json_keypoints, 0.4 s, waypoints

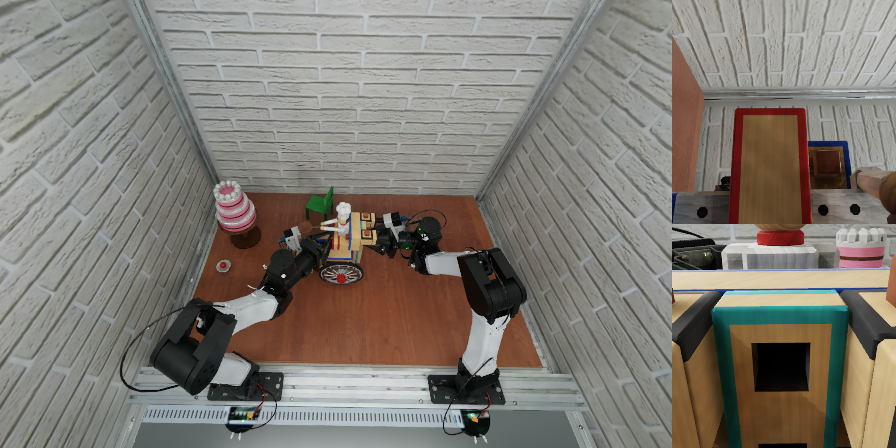R 373 -26 199, 1 100 4, 100 -1 -1, 31. L 353 81 223, 76 -65 2, -2 0 100, 41. Camera -115 67 889, 62 0 -79, 1 -100 1
{"right": {"points": [372.0, -146.1, 194.1, 347.3, -26.1, 199.2, 397.9, -26.4, 198.9]}, "left": {"points": [262.7, 160.0, 220.7, 352.9, 81.5, 253.0, 353.9, 81.2, 192.1]}}

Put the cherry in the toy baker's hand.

{"right": {"points": [372.0, -146.1, 194.0, 362.6, -26.2, 199.1, 382.6, -26.3, 199.0]}, "left": {"points": [237.9, 177.7, 218.8, 325.1, 95.6, 249.6, 325.6, 95.6, 189.6]}}
